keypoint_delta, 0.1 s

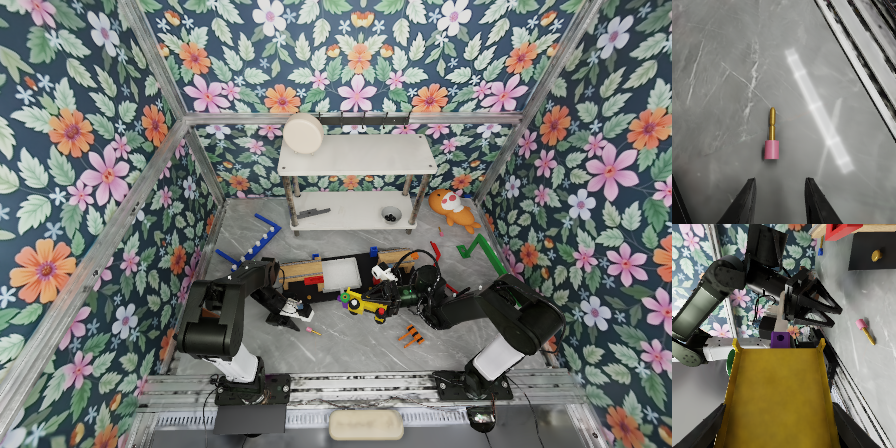R 87 749 317, -99 6 -13, 6 100 -1, 68. L -113 854 295, 57 77 -28, -38 -5 -92, 35. Camera 908, 0 78 63, 100 0 0

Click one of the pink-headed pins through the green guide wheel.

R500500500501516500499483500 L500502505504504513500499505
